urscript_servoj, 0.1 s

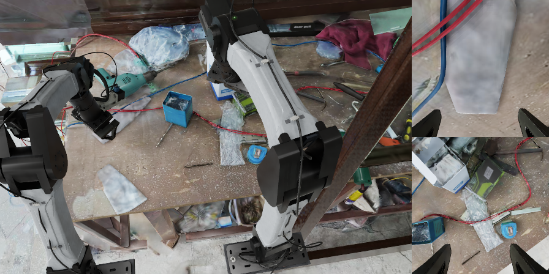R joints 11 100 106 -80 18 45, 370 -199 235, 32 -25 -91, -60 -80 1, 69. L joints -3 125 100 -64 1 43, 421 195 35, 1 -3 -100, -72 -69 1, 89. Camera -72 -53 774, 49 -7 -87, -15 -99 0
servoj([0.1949, 1.7447, 1.8587, -1.4045, 0.3138, 0.7936]) # right
rq_move(65) # right
servoj([-0.0508, 2.1840, 1.7374, -1.1085, 0.0256, 0.7574]) # left
rq_move(10) # left

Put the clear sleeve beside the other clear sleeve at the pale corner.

rq_move(62) # right
servoj([-0.0343, 2.2045, 1.6632, -1.0504, 0.0210, 0.7749]) # left
rq_move(12) # left
